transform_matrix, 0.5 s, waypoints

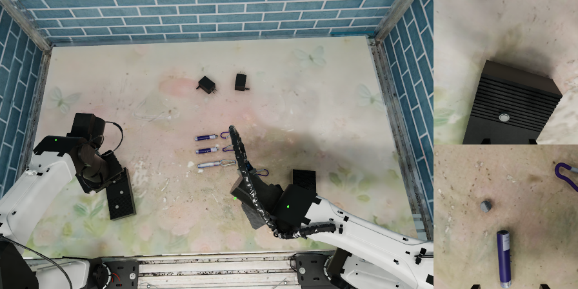R 163 -111 70, 22 10 -97, 45 -89 1, 40. L 244 278 63, 2 -1 -100, 54 -84 2, 25. Camera 52 -13 828, 35 0 -94, -3 -100 -2
right matrix: 0.863 0.455 0.220 0.163 0.443 -0.891 0.104 -0.111 0.243 0.007 -0.970 0.070; gripper: 0.040
left matrix: 0.841 0.541 0.015 0.244 0.541 -0.841 -0.011 0.278 0.007 0.018 -1.000 0.063; gripper: 0.025

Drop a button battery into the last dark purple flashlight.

right matrix: 0.863 0.454 0.222 0.164 0.442 -0.891 0.103 -0.111 0.245 0.009 -0.970 0.070
left matrix: 0.829 0.560 0.004 0.245 0.560 -0.829 -0.002 0.279 0.002 0.004 -1.000 0.059; gripper: 0.024
